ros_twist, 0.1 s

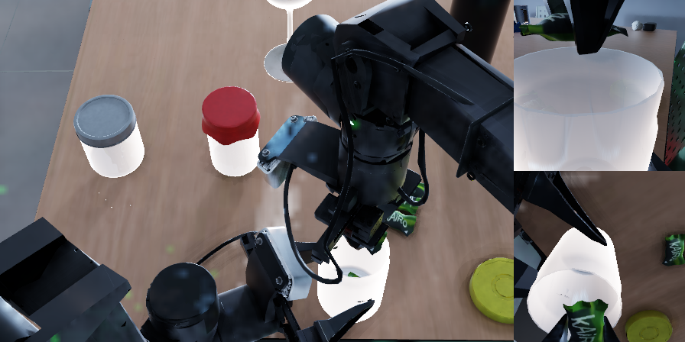R 342 -56 132, 0 0 -100, 83 -55 0, 21. L 332 -41 52, 43 -90 -4, -90 -43 -1, 71. Camera -1 5 705, 58 6 -81, 4 -100 -5

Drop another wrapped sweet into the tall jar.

right_twist: {linear: {x: -0.015, y: 0.012, z: -0.030}, angular: {x: 0.01, y: -0.04, z: -0.03}}
right_gripper: {position: 0.015}
left_twist: {linear: {x: 0.000, y: 0.000, z: 0.000}, angular: {x: 0.00, y: 0.00, z: 0.00}}
left_gripper: {position: 0.030}
